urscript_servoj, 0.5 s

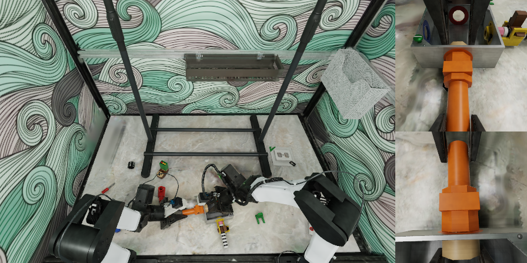R joints 44 107 51 -13 -31 -49, 211 14 24, -10 61 -79, 99 15 -2, 29. L joints -12 91 11 22 53 50, 191 121 24, 14 -86 -49, -98 -18 2, 24. Camera -52 74 844, 63 -1 -78, -1 -100 1
servoj([0.7725, 1.8594, 0.8987, -0.2343, -0.5411, -0.8610]) # right
rq_move(178) # right
servoj([-0.2113, 1.5827, 0.1959, 0.3895, 0.9274, 0.8662]) # left
rq_move(192) # left

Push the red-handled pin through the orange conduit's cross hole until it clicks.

servoj([0.7770, 1.8627, 0.8975, -0.2243, -0.5486, -0.8634]) # right
rq_move(255) # right
servoj([-0.2238, 1.5746, 0.2026, 0.3706, 0.9184, 0.8685]) # left
rq_move(141) # left
